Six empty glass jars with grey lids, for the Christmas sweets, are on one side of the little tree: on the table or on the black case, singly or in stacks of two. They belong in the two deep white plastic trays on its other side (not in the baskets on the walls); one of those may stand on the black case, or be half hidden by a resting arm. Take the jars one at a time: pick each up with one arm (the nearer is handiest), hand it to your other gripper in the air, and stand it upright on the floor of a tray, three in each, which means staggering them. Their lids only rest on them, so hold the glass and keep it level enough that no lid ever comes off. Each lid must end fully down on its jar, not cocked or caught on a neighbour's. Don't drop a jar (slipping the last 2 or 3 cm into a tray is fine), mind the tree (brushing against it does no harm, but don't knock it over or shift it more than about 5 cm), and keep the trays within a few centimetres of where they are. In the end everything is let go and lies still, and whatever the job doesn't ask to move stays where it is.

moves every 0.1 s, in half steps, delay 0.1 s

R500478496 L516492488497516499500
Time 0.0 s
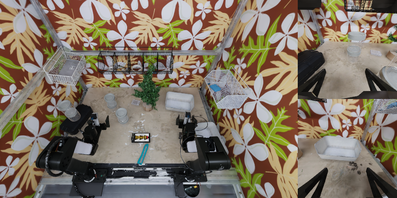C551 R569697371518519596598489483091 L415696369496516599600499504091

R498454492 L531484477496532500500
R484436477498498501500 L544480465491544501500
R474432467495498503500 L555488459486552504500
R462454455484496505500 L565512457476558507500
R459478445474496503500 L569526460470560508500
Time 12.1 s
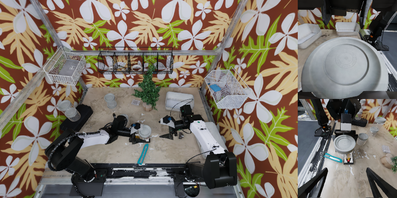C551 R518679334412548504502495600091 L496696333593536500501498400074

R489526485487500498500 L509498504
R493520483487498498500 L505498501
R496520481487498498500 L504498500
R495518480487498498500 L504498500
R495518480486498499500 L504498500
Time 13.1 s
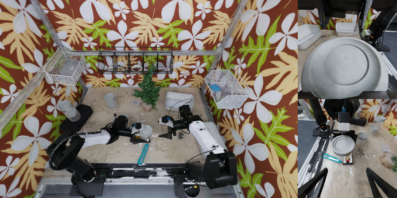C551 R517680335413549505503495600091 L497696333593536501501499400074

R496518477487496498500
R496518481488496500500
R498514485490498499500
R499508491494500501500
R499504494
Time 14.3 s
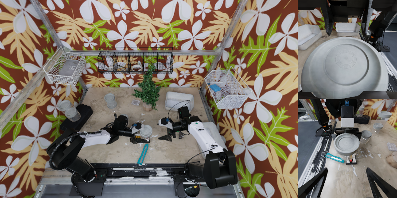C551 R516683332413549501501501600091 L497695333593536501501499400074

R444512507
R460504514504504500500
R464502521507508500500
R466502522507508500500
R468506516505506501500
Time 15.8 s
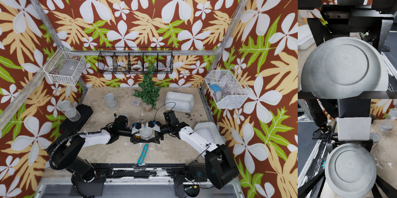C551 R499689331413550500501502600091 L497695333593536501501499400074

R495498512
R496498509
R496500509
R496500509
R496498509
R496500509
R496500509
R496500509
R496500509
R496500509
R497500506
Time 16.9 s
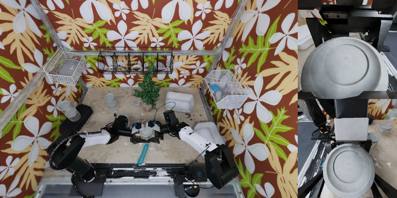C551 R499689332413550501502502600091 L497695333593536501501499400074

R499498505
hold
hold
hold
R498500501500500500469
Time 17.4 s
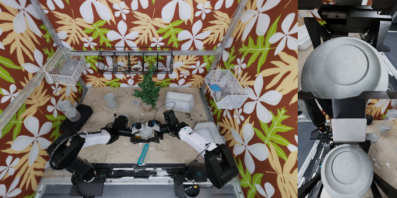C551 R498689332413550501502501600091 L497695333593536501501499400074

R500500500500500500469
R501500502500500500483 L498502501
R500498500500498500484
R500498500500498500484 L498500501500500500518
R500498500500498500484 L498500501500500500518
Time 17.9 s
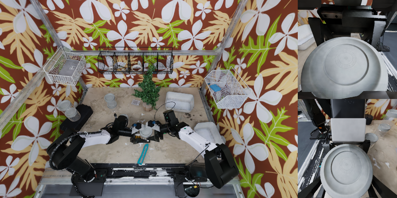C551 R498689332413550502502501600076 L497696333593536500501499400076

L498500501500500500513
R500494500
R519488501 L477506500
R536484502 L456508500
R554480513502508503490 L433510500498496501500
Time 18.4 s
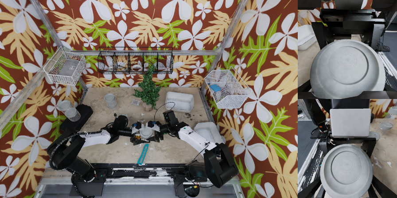C551 R500690332414551501502502600076 L497695334594535501501499400090

R560470523504514507490 L414512499498494501500
R557466534505520509490 L412504505498484501500
R552472541502526508490 L418500513497476499500
R548478546501530506490 L420500521496470500500
R548478551501534506490 L422500529496464500500
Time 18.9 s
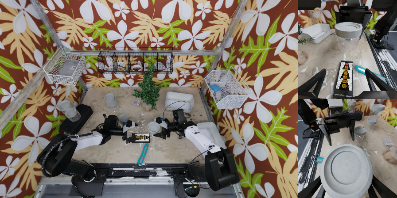C551 R512689339416552514517501599076 L482695339593534513514501401090

R551480556503538505490 L422500537496458500500
R554484561502542503490 L423502538494456501500
R555490563504544502490 L421500544496452500500
R556490564504544502490 L421500546496450500500
R558488568504546502490 L418502546496448500500
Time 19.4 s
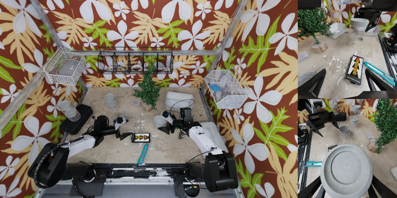C551 R521687350421551533540502592076 L468693347587534536539500408090

R560484571505546501490 L419502547497448499500
R560486571505546501490 L417500548497446499500
R562488570505548501490 L417500548497446499500
R564488574503548501490 L414498548499446498500
R567490574503548501490 L413500546499446498500
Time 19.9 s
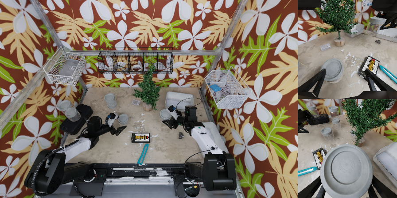C551 R531686361432551553562501578076 L454692357571534561565500424090

R568488576504550500490 L412500544499448498500
R567480579507550500490 L411500543499448498500
R569470582512550500490 L409496542499450498500
R571466586512550500490 L409494542500450500500
R575462588513552499490 L410492544502452499500
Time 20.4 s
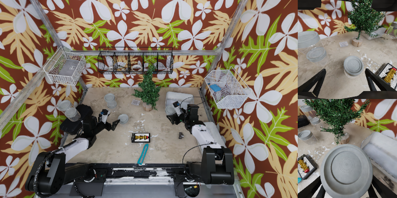C551 R542689371449554567581503559076 L439691366550534579585499447090

R575458588515552498490 L409488546503454498500
R569462587515550498490 L408486549503454498500
R563466584516546500490 L415486545504458500500
R552466569514536501490 L436486533504468500500
R533472560514526501490 L458492536504476500500
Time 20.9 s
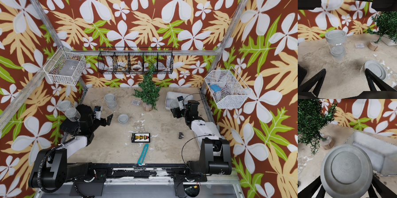C551 R551689383469556577593502536076 L424691374528535589596499470090

R518472554516518500490 L476498537503484501500
R511476554516512500490 L482502541503486501500
R508476549516510500490 L488498535504490500500
R500470544516508500490 L491496528506492499500
R498466540519506501490 L495494524506494499500
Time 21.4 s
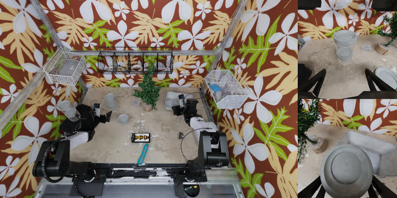C551 R554693389475556579596502529076 L420693380521536591597499478090

R498466540519506501490 L499494522504494500500
R500468539516506500490 L502494520504496500500
R499470538516504500490 L502494520
R500466535516504500490 L500496516
R501464530516504500490 L499496510
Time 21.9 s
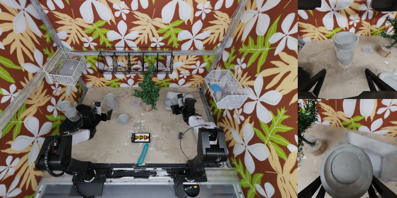C551 R553694392476556579596501528076 L421693384520535592598499479090

R502464527516504500490 L499494505
R501462525516504500490 L498494504
R502462524514504501490 L498494504
R502464524514504501490 L498496504
R502464524514504501490 L498496504
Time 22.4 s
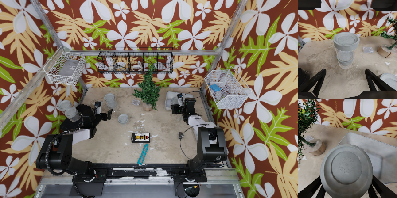C551 R553694393476555580596501528076 L421693384520534592598499479090

R503466521514504501490 L497498502
R503468521514504501490
R503466521514504501490
R503468521514504501490
R503468521513504502490
R503468521513504502490
R503468521513504502490
R503468521514504501490
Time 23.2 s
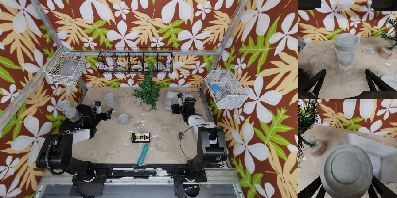C551 R553693393476555580596501528076 L421692385519533592598499480090

R503468521514504501490
R502470520512504500490
R503474517509504499490
R502476515509504499490
R501480513509502499490
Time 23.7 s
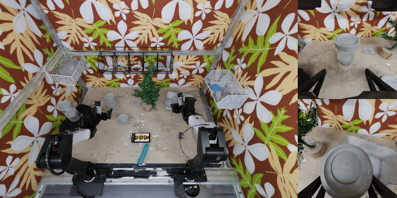C551 R553692394476553581596500528076 L420692385519533592598499480090

R502482511507502500490
R502482511507502500490
R502482511507502500490
R502482511507502500490
R502484511507502500490
R502484511507502500490
R502484511507502500490
R501486509506502499490
R502488508
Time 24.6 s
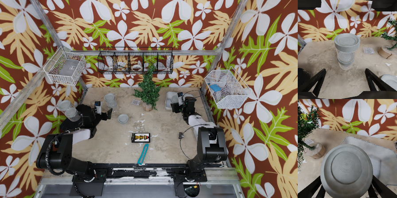C551 R553691395477552582596500527076 L420692385519533592598499480090

R502490508
R501490506
R500490507
R501490506
R501490506
R500490507
R500490507
R501490506
R501490506
R501492506
R501490506
R500490507
R498502520 L503504510
R499514533 L508508521
R497530550 L511512535
R498536559 L514506547
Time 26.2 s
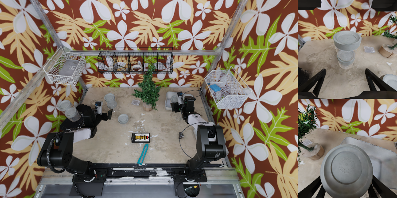C551 R553693398477552582596500527076 L421695386519535592598499480090

R496536565507500500490 L515498554506500499500
R495530568507500500490 L514498556507498500500
R495528570509498499490 L514498556507498500500
R494526569509498499490 L511498551507498500500
R493516548509498499490 L507494535506498499500
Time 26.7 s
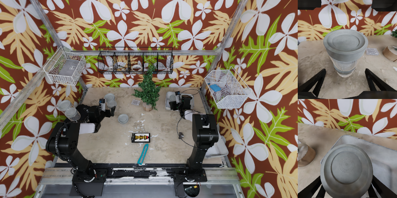C551 R552704410477553581596500527076 L423699395519536591598499480090

R494514541507498500490 L506492529506500499500
R493510536507498500490 L507492528
R494510541507498500490 L508494530
R492512535 L508496525
R493510527 L508496521
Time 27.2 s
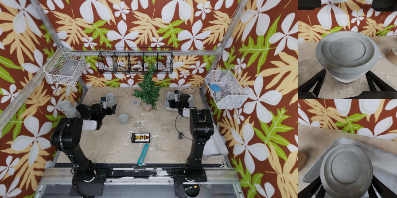C551 R552709418477552582596500527076 L424701401519535592598499480090

R493506523 L508494518
R493504520 L508494518
R493504520 L508494518
R493506520 L507494519
R493508520 L506496518
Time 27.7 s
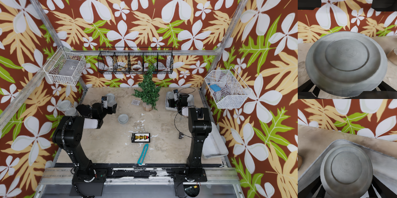C551 R552711422476551582596500528076 L425701403519535592598499480090

R495506515 L506494515
R496502509 L504494511
R497500506 L505492509
R497498506 L505492509
R497498506 L504492507
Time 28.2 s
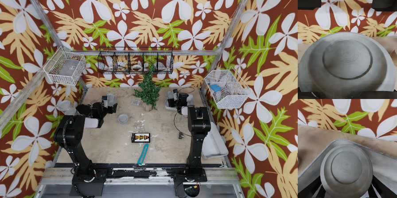C551 R551713423476551582596500528076 L425702404519535592598499480090

R497498506 L504492507
R496498505 L504494507
R496498505 L504494507
R498498504 L504494507
R498498504 L504494507
R498498504 L504492507
R498498504 L504494507
R498498504 L503494505
R498498504 L502496503
hold
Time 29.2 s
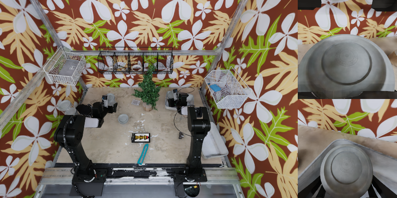C551 R551713424476551583596500528076 L425701405519534592598499480090

hold
hold
hold
hold
hold
hold
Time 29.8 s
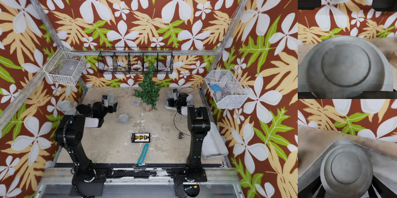C551 R551712424476551583596500528076 L425701405519533592598499480090

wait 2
R499500498500500500514 L499502498500500500470
R499500498500500500514 L499502498500500500470
R501500497500500500511 L499500498500500500484
R500506496 L499500498500500500485
R500508493 L499500498500500500485
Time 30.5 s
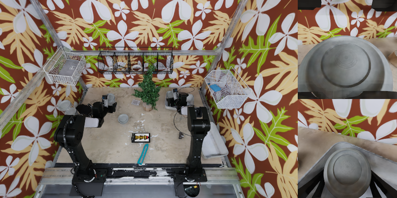C551 R551711425476549584596499528089 L425701405519533592598499480076

R500510493 L499500498500500500485
R506498475 L501482497
R512484461 L501464497
R515466443 L515456482500508500490
R520444431 L529448467500516500490
R514432425497494499500 L543452451503526501490
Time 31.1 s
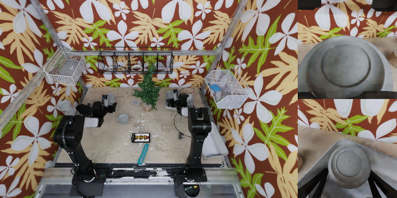C551 R551709421475549584596499529089 L426699405520535592598499480076

R510442418496490500500 L556468437503534501490
R501470407492484498500 L562490427498538501490
R490492399487478498500 L565500425497540502490
R479502397487470498500 L565494425499542503490
R476500396490466499500 L564486428504542502490
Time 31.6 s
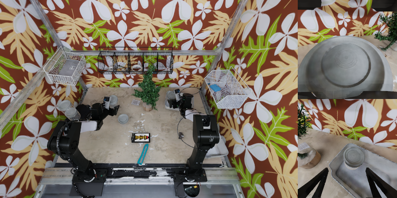C551 R549696409468546583593498536089 L435696395535535587593497463076

R475496394490464499500 L563484426504544502490
R474494392492462498500 L563486426504544502490
R474492392493460500500 L564488423504544502490
R473496391491458501500 L565490420503544501490
R474500388488454500500 L565492420503544501490
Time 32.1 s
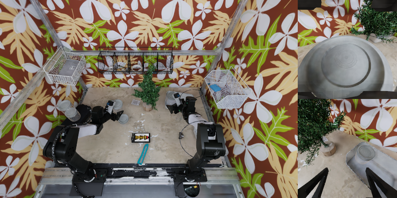C551 R544690394451544575583497555089 L446695384554535577582498443076

R472502384488450500500 L562492420503542501490
R470504381487448501500 L560492421503542501490
R469504377487446501500 L559494419503542501490
R470504374485448502500 L559494419503542501490
R470496374486450504500 L558496417501542502490
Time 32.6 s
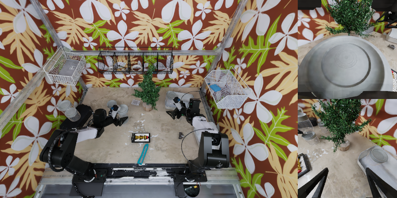C551 R540686378433545559564495577089 L457695372570535563567498426076

R472486377489452504500 L558496417501544502490
R470476378490454506500 L555496417503542501490
R472476377490456506500 L553498416501542502490
R473476374488458507500 L552498414500542500490
R475476373488460507500 L553496416500542500490
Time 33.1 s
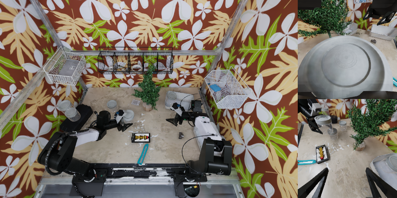C551 R535682362420546538541495591089 L469695360582535545549498413076

R475474373486462508500 L553496416502542499490
R475470373486462508500 L552496414502542499490
R474468372484464509500 L548494416502542499490
R473466370484464509500 L549494418502542499490
R472464368484466509500 L549490421502542499490
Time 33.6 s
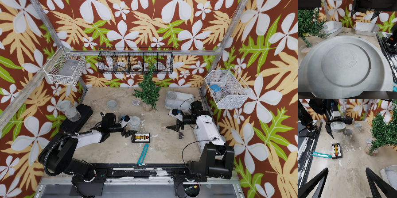C551 R532677347414547520519493598089 L480696347590536525528497404076

R456478385483470507500 L551488424503542498490
R445490402482474506500 L547486431503540498490
R454498425482482506500 L534490448502530496490
R465516451477494504500 L529500462499520498490
R473526470478500501500 L527506475499514498490
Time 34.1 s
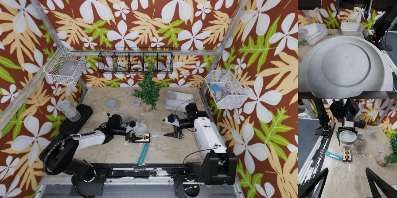C551 R524674334412547505501490600089 L489695336593536507508499400076

R472528477478502501500 L531502482499512498490
R476526479481504499500 L529496490502508496490
R488520479481504499500 L520488498504504495490
R492520479482504497500 L516488500504502495490
R494522478482504497500 L515490503
